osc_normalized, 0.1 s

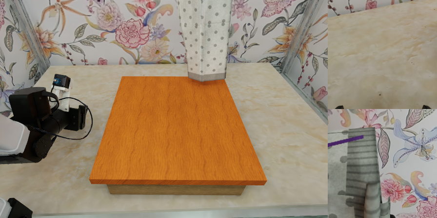R 432 -75 480, 98 8 -20, 20 8 98, 12. L 369 305 80, 93 -4 -36, -10 -98 -16, 68. Camera -98 38 472, 75 -2 -66, -3 -100 0

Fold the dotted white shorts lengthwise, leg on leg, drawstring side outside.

[0.084, 0.015, 0.000, 0.014, -0.042, 0.002, 0.80, 0.000, 0.000, 0.000, 0.000, 0.000, 0.000, -0.47]
